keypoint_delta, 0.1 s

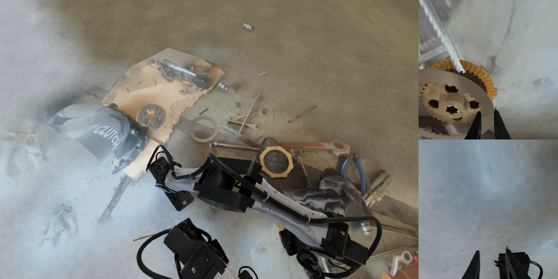R -10 728 -54, 1 100 -1, 85 0 52, 27. L 245 753 4, -1 100 -1, -95 -1 -31, 13. Camera 812, 0 92 40, 100 0 0

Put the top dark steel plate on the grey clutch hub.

R500500500496500498504500502 L496511502510499507485499500
